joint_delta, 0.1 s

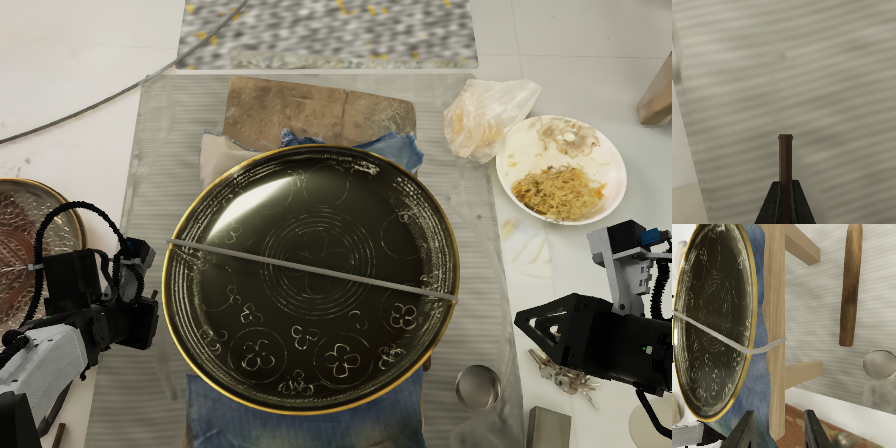R joints -34 84 92 -93 -47 -22, 271 -242 350, 45 58 -68, 0 -76 -65, 31. L joints 12 104 52 -13 13 23, 385 254 72, 46 -13 -88, -24 -97 2, 6. Camera 78 -36 942, 46 0 -89, -1 -100 0

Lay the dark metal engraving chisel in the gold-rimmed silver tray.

R500501501481499499501 L503497497505497504494
